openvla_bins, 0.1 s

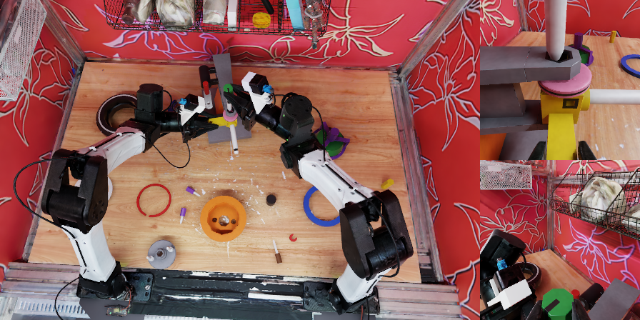R -22 -165 733, -82 -54 19, 57 -77 27, 22. L -76 -109 868, 96 -3 29, 15 92 -37, 23. Camera 890, -1 -38 -93

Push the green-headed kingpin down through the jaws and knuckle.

128 128 127 128 128 128 51 128 128 128 128 128 128 62
